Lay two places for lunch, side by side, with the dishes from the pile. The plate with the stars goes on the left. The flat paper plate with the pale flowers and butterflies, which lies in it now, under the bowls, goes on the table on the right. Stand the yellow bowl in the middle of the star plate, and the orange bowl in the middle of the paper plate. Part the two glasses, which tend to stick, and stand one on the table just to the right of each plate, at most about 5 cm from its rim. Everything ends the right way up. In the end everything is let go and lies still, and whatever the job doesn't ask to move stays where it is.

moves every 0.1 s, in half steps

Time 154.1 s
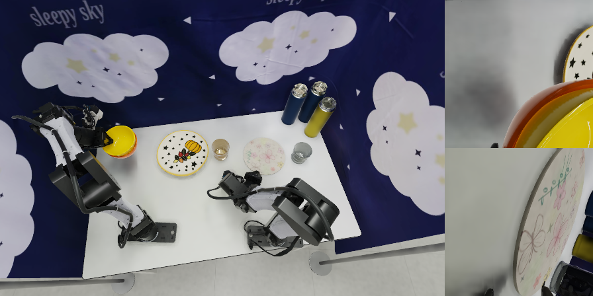C562 R533728340538558573523418553029 L399692364530588536595469495015

R476452477501504515500 L503500501
R477446492506506520500
R478436501509506520500 L525500505499506498500
R490432494503506514500 L549500508499510498500
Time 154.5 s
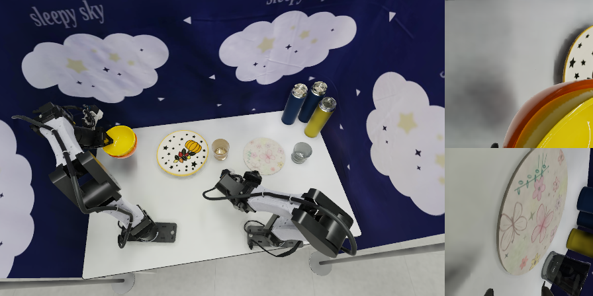C562 R532718338537559572527419552029 L400692364531588536595469495015

R493440495502504512500 L552498508499510498500
R496448502504506520540 L573498509496512497500
R510460502498510522540 L581500511496514497500
R521460500493512522540 L593504513496516497500
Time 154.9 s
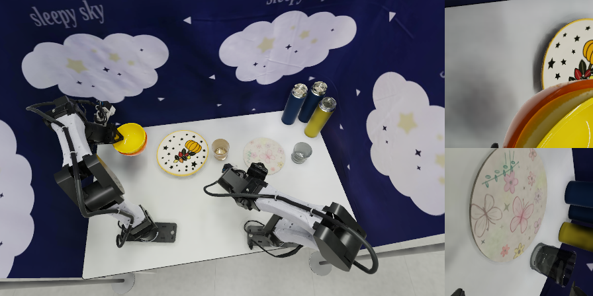C562 R533708338535560572536421549075 L411690366534588533594469486015

R522462504493514524523 L593502513495514498500
R522466504494512526511 L590500515496514500500
R522470504492512527500 L588500516496512500500
R513484502492506518500 L558502510496506502500
